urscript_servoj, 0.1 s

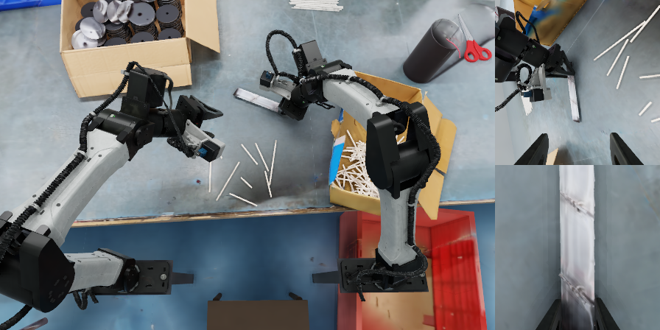R joints 20 129 98 -41 -17 -42, 452 -88 18, 17 38 -91, 91 -42 0, 29. L joints -20 85 64 -30 35 103, 323 91 179, 29 -71 -64, -58 40 -71, 54. Camera -11 13 849, 33 0 -94, -1 -100 -1
servoj([0.3571, 2.2550, 1.7118, -0.7085, -0.3021, -0.7321]) # right
rq_move(175) # right
servoj([-0.3474, 1.4832, 1.1085, -0.5242, 0.6086, 1.7949]) # left
rq_move(108) # left

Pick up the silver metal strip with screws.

servoj([0.3560, 2.2483, 1.7084, -0.7118, -0.3022, -0.7331]) # right
rq_move(255) # right
rq_move(109) # left
